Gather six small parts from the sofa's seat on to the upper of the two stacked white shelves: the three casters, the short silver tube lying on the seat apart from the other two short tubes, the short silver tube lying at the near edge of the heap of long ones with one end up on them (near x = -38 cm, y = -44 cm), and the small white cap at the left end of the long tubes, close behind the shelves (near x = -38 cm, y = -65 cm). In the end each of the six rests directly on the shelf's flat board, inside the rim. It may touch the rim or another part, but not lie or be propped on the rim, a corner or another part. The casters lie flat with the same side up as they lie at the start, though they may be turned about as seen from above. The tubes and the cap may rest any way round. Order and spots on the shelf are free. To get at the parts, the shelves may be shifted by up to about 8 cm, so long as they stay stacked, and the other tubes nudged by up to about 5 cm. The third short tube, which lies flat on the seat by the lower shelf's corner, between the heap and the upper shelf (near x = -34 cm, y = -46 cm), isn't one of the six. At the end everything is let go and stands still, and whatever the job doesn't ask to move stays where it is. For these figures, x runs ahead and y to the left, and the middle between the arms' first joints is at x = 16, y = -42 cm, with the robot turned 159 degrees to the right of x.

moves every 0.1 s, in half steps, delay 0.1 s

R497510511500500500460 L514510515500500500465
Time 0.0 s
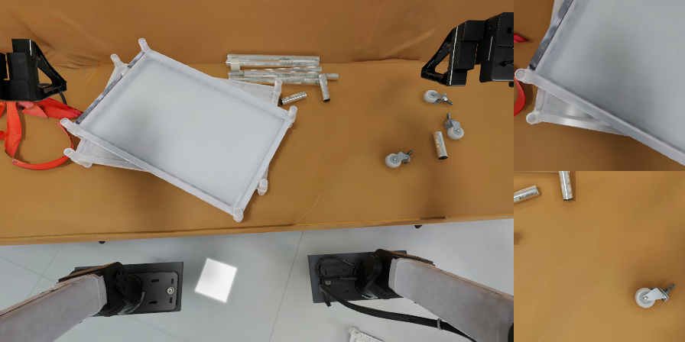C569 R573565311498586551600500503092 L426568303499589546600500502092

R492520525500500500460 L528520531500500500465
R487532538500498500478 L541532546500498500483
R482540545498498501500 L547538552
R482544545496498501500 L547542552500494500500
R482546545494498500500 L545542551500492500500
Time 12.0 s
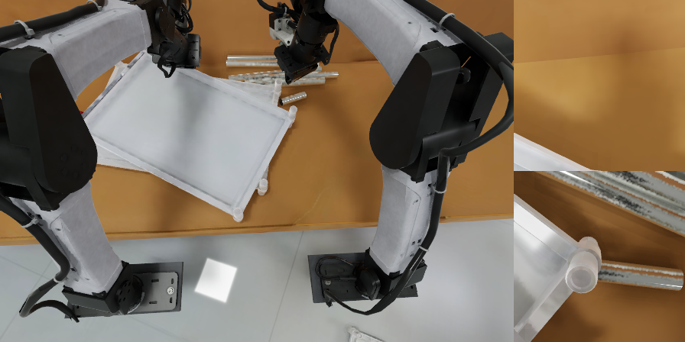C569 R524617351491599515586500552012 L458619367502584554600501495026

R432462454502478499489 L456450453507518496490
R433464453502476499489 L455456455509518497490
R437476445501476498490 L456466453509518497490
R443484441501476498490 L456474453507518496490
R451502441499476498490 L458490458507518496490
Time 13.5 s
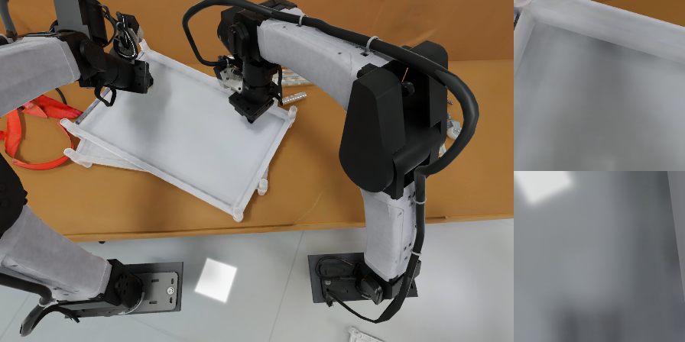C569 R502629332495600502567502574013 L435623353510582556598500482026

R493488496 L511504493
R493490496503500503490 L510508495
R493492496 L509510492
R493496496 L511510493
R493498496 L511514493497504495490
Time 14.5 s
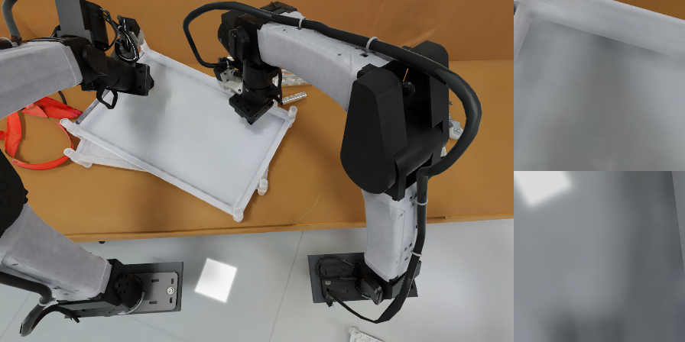C569 R502630332495600503567501574013 L435624353510582556598500482026

R493498496 L511506493
R493498496 L511506493
R493498496 L511506493
R493498496 L510504495
R495498496 L507500496
R495498496 L504498499
R495498496 L504498499
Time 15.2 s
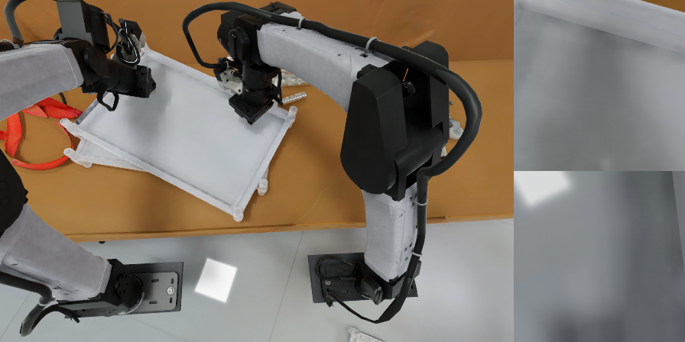C569 R502630332495600503567501574013 L436625353512582555598498481026

R495498496 L502496501
R493498496
R495498496
R495498496
R495498496
R495498496
R495498496
R495498496
R495498496 L502498501502500501538
R495498496 L502498501502500501538
R493498496 L502498499500500500529
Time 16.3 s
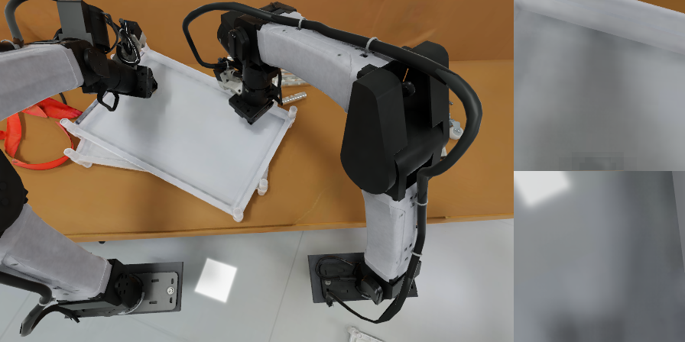C569 R502630332495600503567501574013 L436625353513582556598498481047

R493498496
R495498496
R495498496
R493498496
R495498496 L497476491
R495498496 L491454481
R495498496 L481432467508498500500
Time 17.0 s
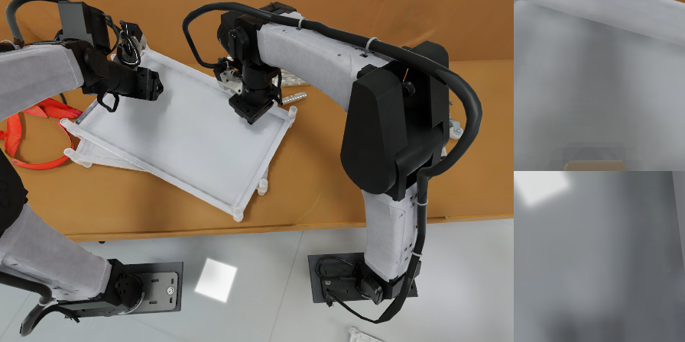C569 R502630332495600503567501574013 L436626351513584553598497481062

R493498496 L470412462520498502500
R495498496 L460422446523496501500
R495498496 L458442437519496499500
R493498496 L458460433518496497530
R493498496 L458464433520496498530
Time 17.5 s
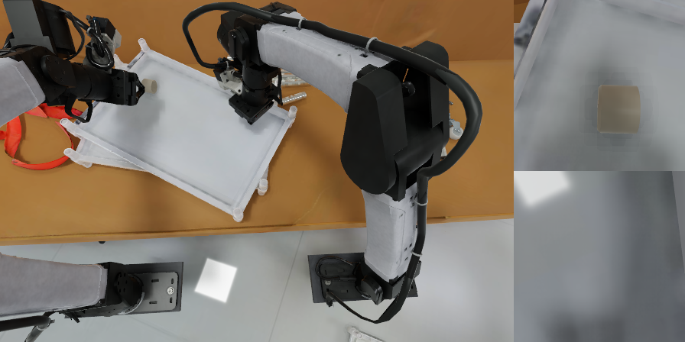C569 R502630332495600503567501574013 L430614340511579561599499484070

R495498496 L460466432521498498515
R495498496 L462468432521498498500
R495498496 L462472432520498498500
R495498496 L462474432519500499500
R493498496 L464476433521500500500
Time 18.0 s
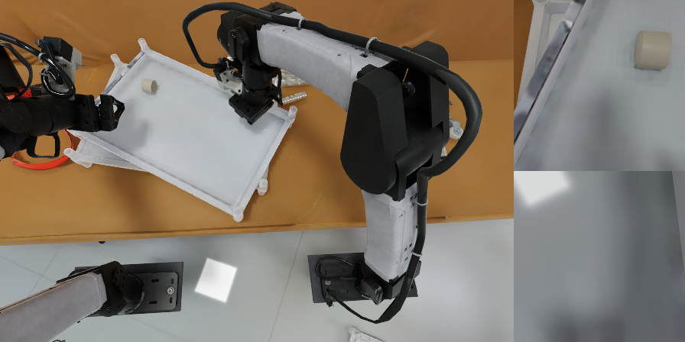C569 R502630332495600503567501574013 L420609324508571570599499490091

R493498496 L464476431521502500500
R495498496 L466476431521502498500
R495498496 L468478432521504498500
R495498496 L474484434520504498500
R495498496 L480486442517506499500
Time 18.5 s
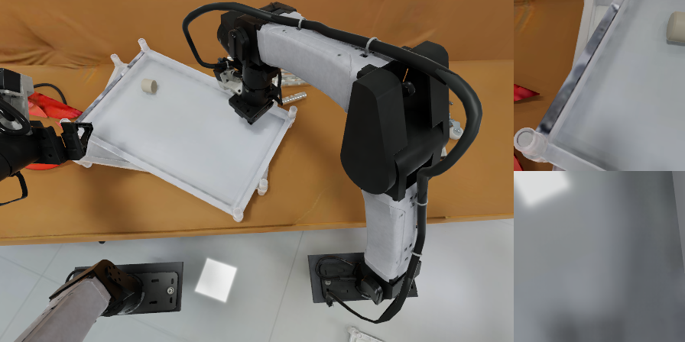C569 R502630332495600503567501574013 L410605309504561579600499496091

R495498496 L489488455515508498500
R493498496 L492488464511510499500
R495498496 L495492469508510500500
R493498496 L495490475508508502500
R493498496 L495486482508508502500
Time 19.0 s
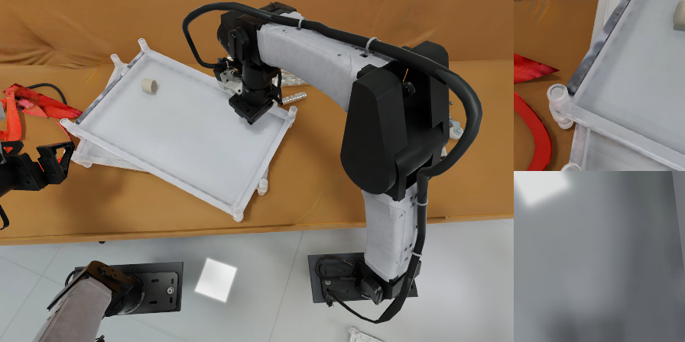C569 R502630332495600503567501574013 L405605299505557582600498496091

R495498496 L496486484508506502500
R495498496 L495486490507506504500
R495498496 L494486492507506504500
R493498496 L495486490505504504500
R495498496 L491486489506504502500
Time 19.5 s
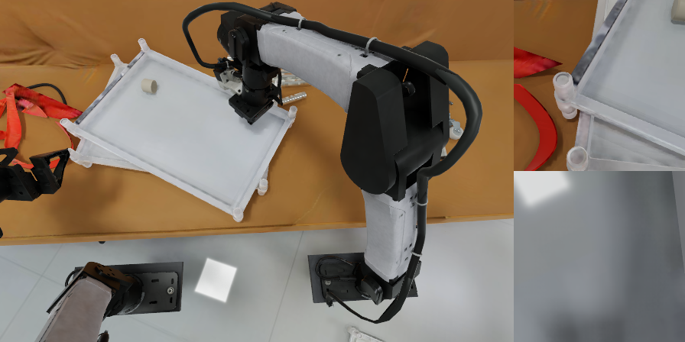C569 R502630332495600503567501574013 L404605295506556583600498495091

R495498496 L492484491505504504500
R495498496 L492482498505504504500
R495498496 L493480502505504504500
R493498496 L493480504505502504500
R493498496 L492478506505502504500
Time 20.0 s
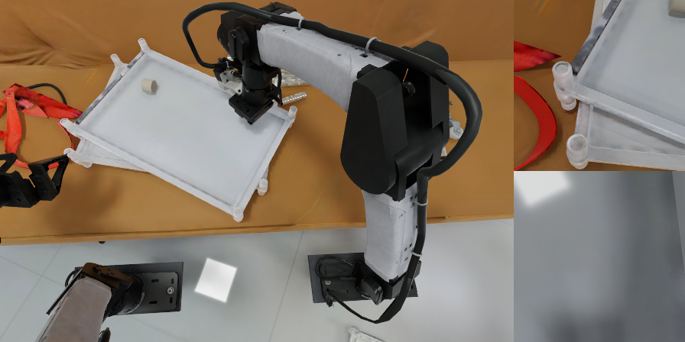C569 R502630332495600503567501574013 L404605293507556582600497494091

R495498496 L492478506
R495498496 L492478506505500504500
R493498496 L492478506
R495498496 L492478506
R495498496 L492478506
R495498496 L492478506
R493498496 L492482506
R495498496 L495486503
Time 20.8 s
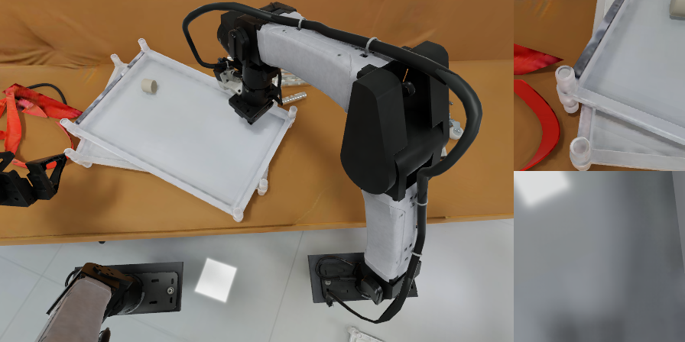C569 R502630332495600503567501574013 L403604294506556583600499493091

R495498496 L498492501
R495498496 L498494501
R493498496 L498496501
R495498496 L498496501
R495498496 L498496501
R493498496 L498496501
R495498496 L498496501
R495498496 L498496501
R493498496 L498496501
R493498496
R495498496
R495498496
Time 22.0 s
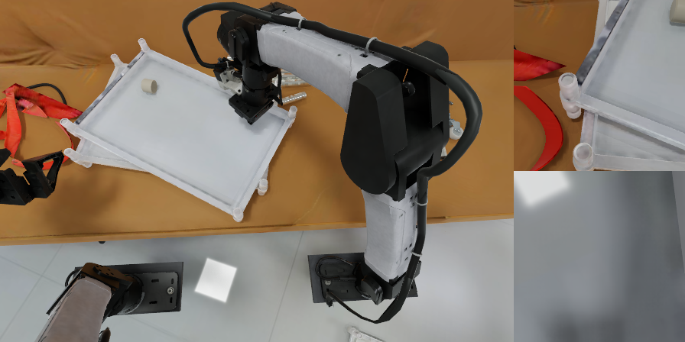C569 R502630332495600503567501574013 L403603294506555584600499493091

R493498496
R495498496500500500514
R495498496
R495498496500500500496
R499498502502502501488
R498498501499502502494
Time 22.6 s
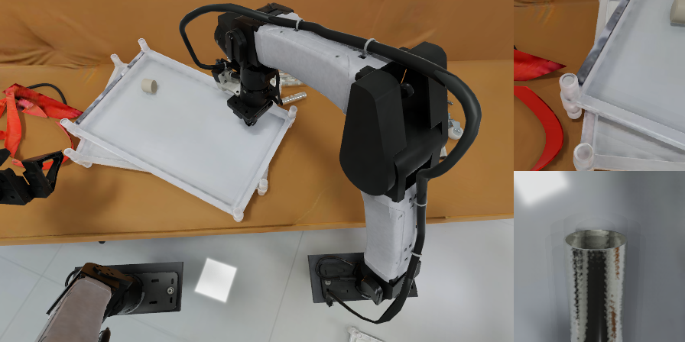C569 R502630331496600504567500575019 L403603294506554584600499493091

R498498499499502502495
R498498499499502502495
R498498499499502502506
hold
hold
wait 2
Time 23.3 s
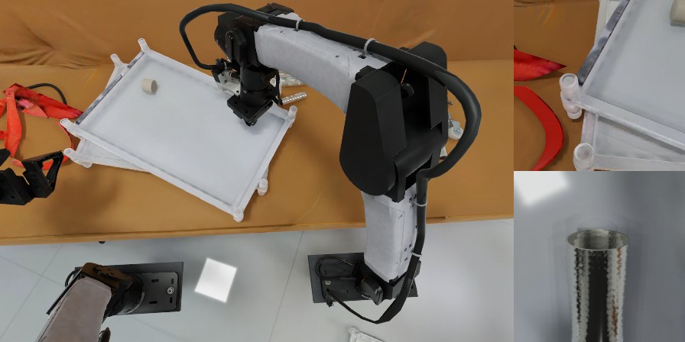C569 R502630331496600504567500575019 L403603294506554584600499493091

hold
hold
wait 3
R498500499499500502508
hold
hold
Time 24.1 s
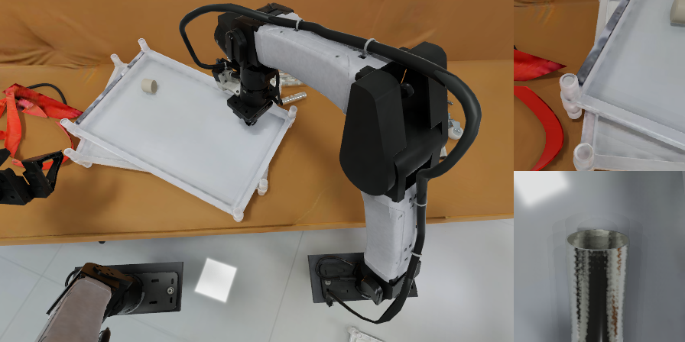C569 R502630331496600504567500574019 L403603294506554584600499493091

hold
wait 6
R501498498499500502514
hold
R502500501501500498494
R507500504504500495487
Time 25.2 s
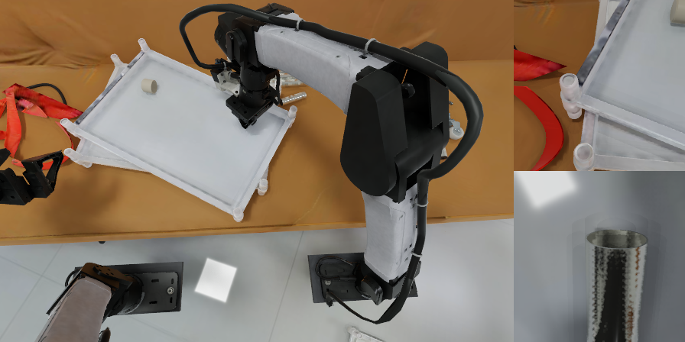C569 R500630330493600502567503574029 L403603294506554584600499493091

R505500504501500496493
R506500502
R506500502
R506500502
R504500501
R504500501
R504500501
R506500502
R506500502
R504500501
R504500501
R504500501
R506500502
R506500502
R504500501
R504500501
R504500501
R504500501501500496538
R504500501501500496538
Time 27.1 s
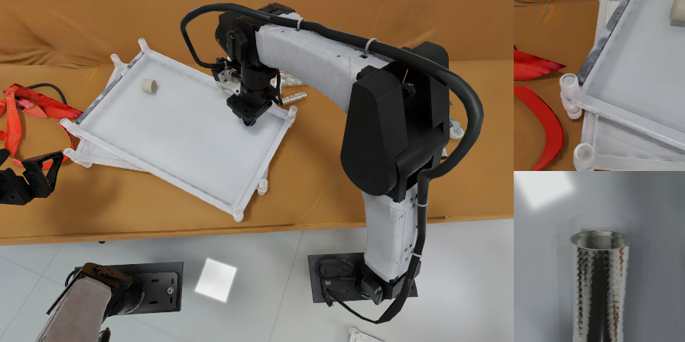C569 R500630330492600502567504574029 L403603294506554584600499493091

R510502509504500493519
R520502518507502492500
R520502518507502492500
R520502518507502492500
R522480517507502492500
R524456518507502492500
R534432519508504494500
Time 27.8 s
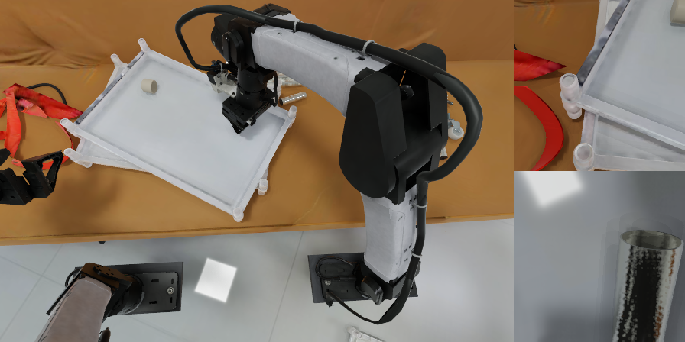C569 R499629328493600500566505575057 L403603294506554584600499493091

R532414520511506499500
R543410515512510502500
R550400515515512505500
R561398512519516506500
R568404510519518506500
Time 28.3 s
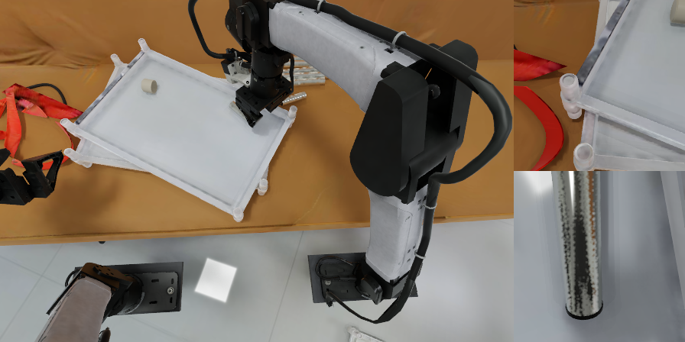C569 R508620328496600498571504570057 L403603294506554584600499493091

R577420502515518505500
R586442491508520500500
R589456487506520500500
R589462487506518500500
R590462485506518500500
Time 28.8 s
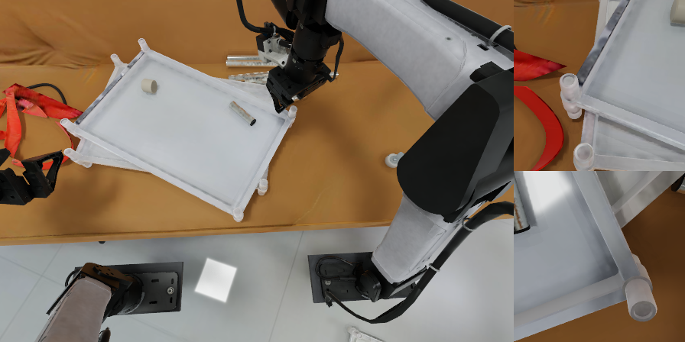C569 R524610329494600504580502560057 L403603294506554584600499493091

R588464485508516500500
R588468485508514500500
R588472487508514500500
R586476491510514501500
R584480490511514499500
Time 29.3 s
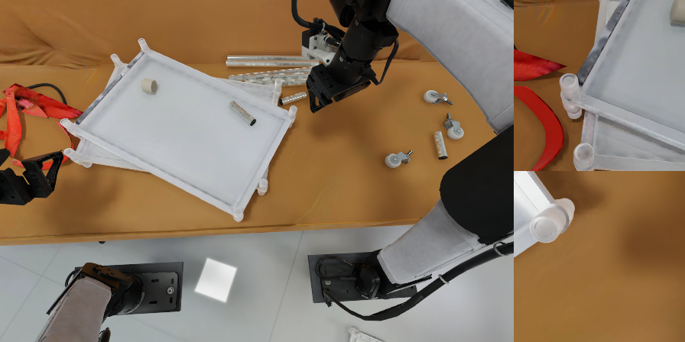C569 R542607327495600506588502548057 L403603294506554584600499493091

R585480488509514498500
R583480488509512498500
R584484490509512498500
R583486489508512500500
R583488488508512500500
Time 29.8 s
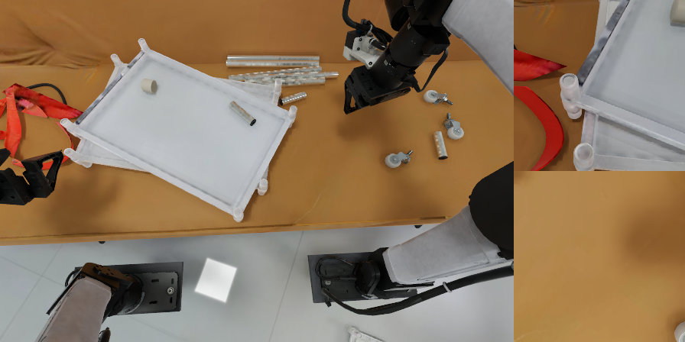C569 R560607325496600508594501535057 L403603294506554584600499493091

R581488487510512501500
R579488488510512501500
R577490488510512501500
R576492490510512501500
R574492489508512500500
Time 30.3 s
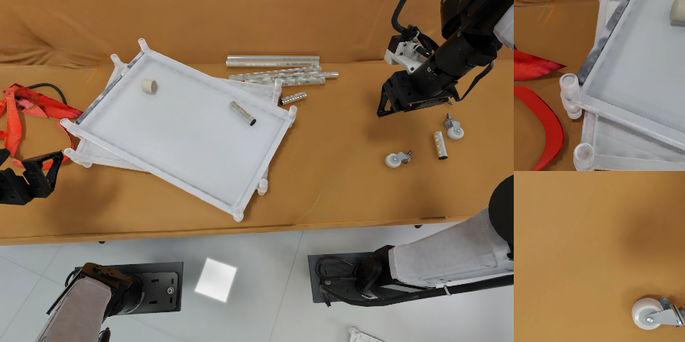C569 R579608324497599510598500522057 L403603294506554584600499493091

R576490492510510501500
R577492494510510501500
R578492498511510499500
R576494504511510499500
R578494511511510499500
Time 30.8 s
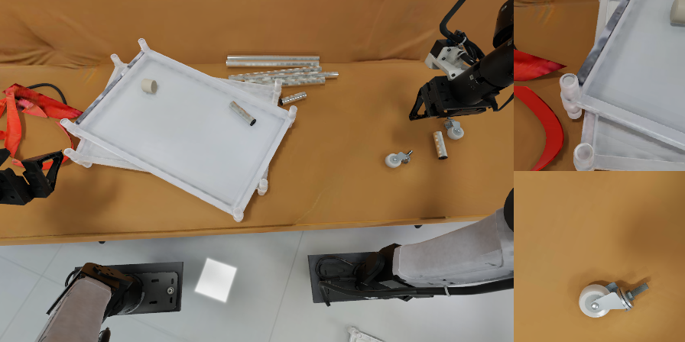C569 R596609322499599514600499510057 L403603294506554584600499493091

R581490514511512497500
R584484519514512496500
R584484519516512496500
R585490515514512496500
R584496513511512497500
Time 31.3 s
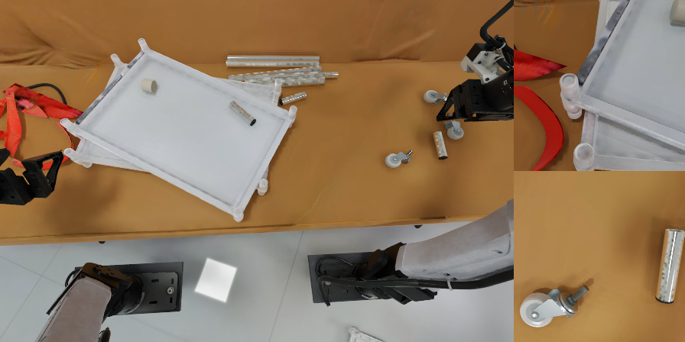C569 R613610322502598518600498498057 L403603294506554584600499493091

R579506509509508498500
R570512509507504498500
R552508507507500498500
R536510507504498499500
R525510506
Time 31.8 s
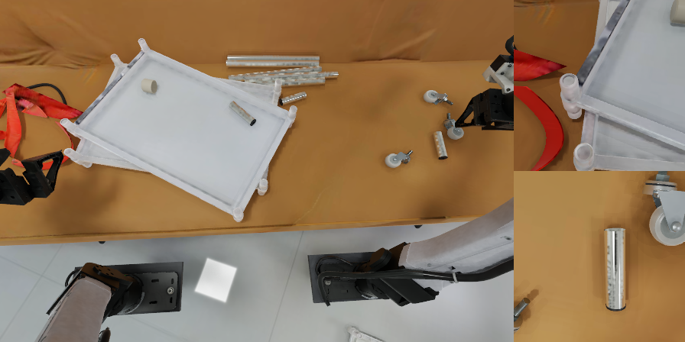C569 R627616321503598518600499490057 L403603294506554584600499493091

R523512507504496501500
R516510503
R510512503501498502500
R507508504
R505510504501498502500
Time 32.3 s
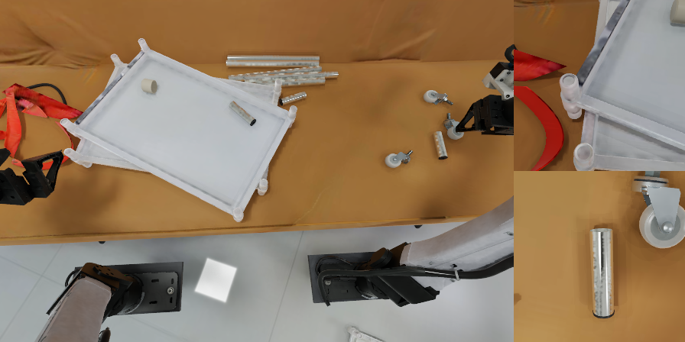C569 R630620320502598518600500490057 L403603294506554584600499493091

R502514499
R501516498
R497516497499498504500
R495514496
R497512497
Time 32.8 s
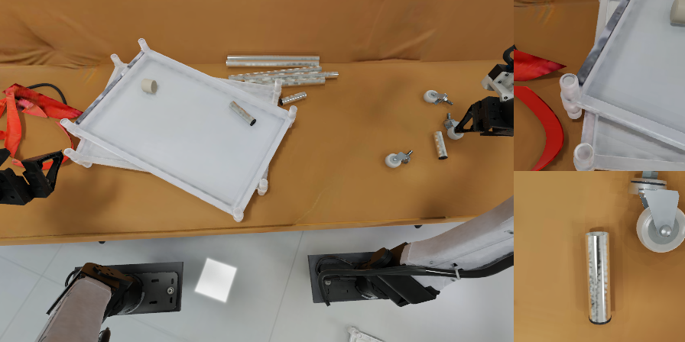C569 R630621321502598518600500490057 L403603294506554584600499493091

R497508497
R497508497
R497506497
R497506497
R497506497
R497506497
R497506497
R497506497
R498504499
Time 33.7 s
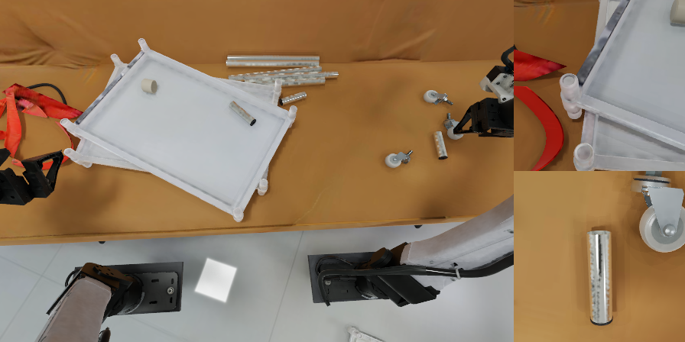C569 R630622320501598517600501491057 L403603294506554584600499493091

hold
hold
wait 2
R499522502
R498546501500498500500
R496570501
